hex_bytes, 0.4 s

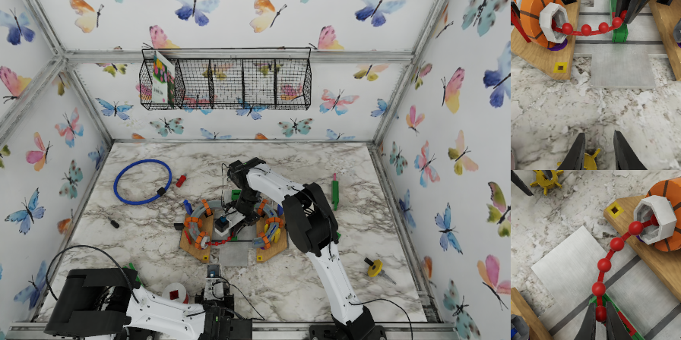R -66 828 416, -34 85 -40, -76 0 65, 12. L -104 844 251, 0 62 78, 100 -1 0, 29. Camera 883, 0 78 63, 100 0 0

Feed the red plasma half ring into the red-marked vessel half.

8038077F780E8037E8E65800800800800800800B19
